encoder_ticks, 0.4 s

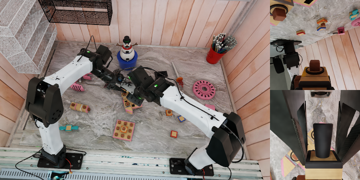R joints 47 91 76 -42 3 -22, 287 -16 170, 40 36 -84, 87 -44 23, 42. L joints -23 112 94 -63 57 -84, 309 17 174, -25 -80 -54, 87 -44 24, 31. Camera -91 -30 853, 50 1 -86, 4 -100 2
2578,3083,2911,1567,2081,1803,42,1785,3322,3117,1333,2695,1091,31

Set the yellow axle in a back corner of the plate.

2575,3083,2911,1567,2080,1801,30,1791,3324,3124,1319,2696,1101,42
